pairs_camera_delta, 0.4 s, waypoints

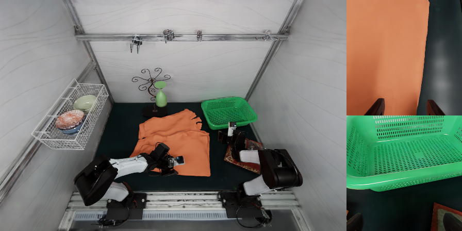R 360 117 953, 3 -37 93, 100 3 -3, 94. L 15 313 829, 67 45 58, 6 75 -65, 51. Camera 881, 0 -66 -75

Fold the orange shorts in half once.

L: position x=+34 y=+14 z=-9 rotation rx=-0.9 ry=+7.7 rz=+7.3 grip=-1
